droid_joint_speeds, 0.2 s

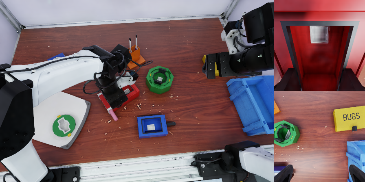R joints 5 66 67 -64 3 6, 271 -282 204, 45 0 -89, -1 -100 0, 95. L joints -39 112 79 -57 1 21, 277 80 32, -1 -1 -100, -87 -50 1, 84. Camera 10 11 617, 44 -5 -90, -9 -100 0

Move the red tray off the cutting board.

[0.00, 0.00, 0.00, 0.00, 0.00, 0.00, 0.01, 0.01, 0.00, 0.00, 0.00, 0.01, 0.02, 0.00]
